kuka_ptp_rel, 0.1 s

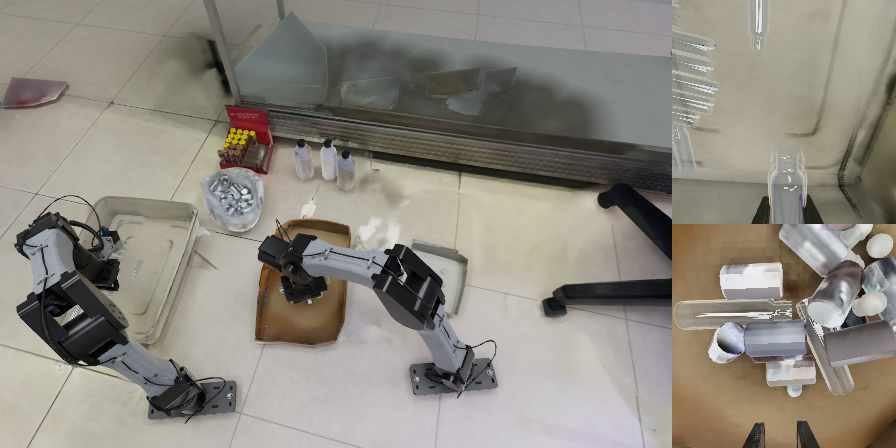R joints 57 119 92 -60 0 43, 221 32 57, 2 4 -100, 24 -97 -4, 19. L joints 37 104 85 -73 0 43, 261 505 122, -2 -1 -100, -10 -99 1, 16. Camera -143 -40 989, 52 -2 -85, -8 -100 -2

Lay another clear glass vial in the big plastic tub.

R: PTP_REL {A1 -0.04, A2 0.12, A3 0.06, A4 -0.05, A5 -0.05, A6 -0.03}
R: GRIP(18.7)
L: PTP_REL {A1 0.33, A2 0.61, A3 0.56, A4 -0.03, A5 0.03, A6 0.69}
L: GRIP(8.7)
